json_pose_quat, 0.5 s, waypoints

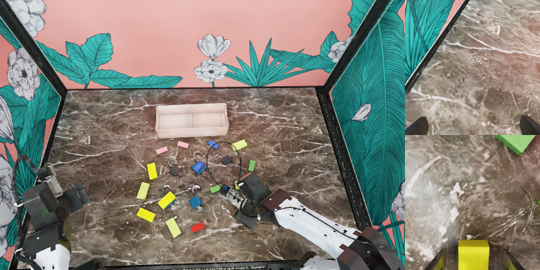R 200 -142 18, 16 23 -96, 83 -56 0, 55. L 247 411 138, 68 30 -67, 41 -91 0, 91. Camera -10 3 920, 49 -2 -87, -3 -100 0
{"right": {"position": [0.200, -0.142, 0.018], "rotation": [0.067, -0.875, -0.463, -0.125], "gripper": 0.055}, "left": {"position": [0.247, 0.411, 0.138], "rotation": [0.086, -0.894, -0.189, -0.398], "gripper": 0.091}}

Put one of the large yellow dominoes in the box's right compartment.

{"right": {"position": [0.202, -0.143, 0.017], "rotation": [0.063, -0.877, -0.460, -0.126], "gripper": 0.016}, "left": {"position": [0.246, 0.411, 0.138], "rotation": [0.086, -0.894, -0.189, -0.397]}}
